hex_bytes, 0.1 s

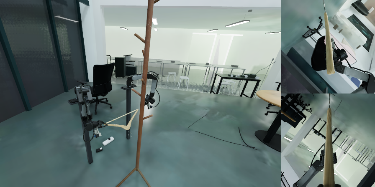R -293 734 941, 82 37 43, -57 61 55, 12. L 55 714 1313, -47 32 -83, 47 -70 -54, 59. Camera 1417, 2 38 92, 100 -5 0

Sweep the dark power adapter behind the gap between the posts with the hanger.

7FE8037FE809806804FFF8008008008008008005A6
